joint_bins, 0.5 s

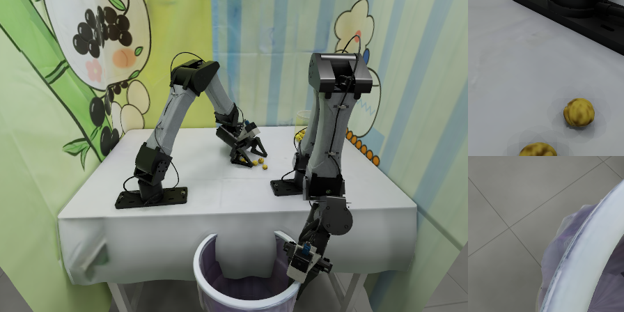R joints 168 105 18 38 21 18, -295 -104 -45, -53 48 -70, 64 77 5, 18. L joints -40 132 78 -51 68 106, 168 -117 13, -68 -64 -36, -69 72 1, 92. Camera -584 57 457, 87 -10 -49, -12 -99 0

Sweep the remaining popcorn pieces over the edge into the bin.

128 128 128 128 128 128 0 113 123 117 133 128 127 248
